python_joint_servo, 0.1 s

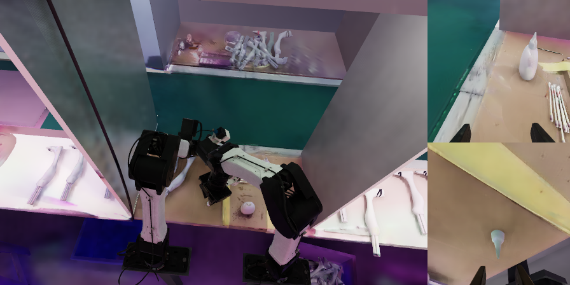R joints 42 99 65 -55 -15 92, 193 43 50, -17 20 -96, -78 -63 1, 29. L joints -8 113 56 6 61 44, 383 -10 61, 19 -90 -38, -97 -22 4, 56. Camera -158 19 902, 57 3 -82, 9 -100 3
right.servo_j([0.724, 1.730, 1.129, -0.966, -0.265, 1.613])
right.gripper.move(0.029)
left.servo_j([-0.137, 1.976, 0.976, 0.112, 1.058, 0.774])
left.gripper.move(0.056)

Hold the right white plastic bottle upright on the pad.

right.servo_j([0.596, 1.604, 1.139, -1.076, -0.325, 1.588])
right.gripper.move(0.030)
left.servo_j([-0.252, 1.969, 0.904, 0.327, 0.960, 0.612])
